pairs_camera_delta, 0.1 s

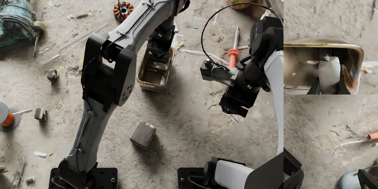R 252 7 611, 1 37 93, 50 -80 32, 88. L 58 -138 733, 0 40 92, 27 -88 39, 27. Camera 724, -1 -36 -93

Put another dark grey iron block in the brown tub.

R: position x=+0 y=+0 z=+0 grip=+1 | L: position x=-2 y=+0 z=+5 rotation rx=+0.9 ry=+0.0 rz=+0.0 grip=-27
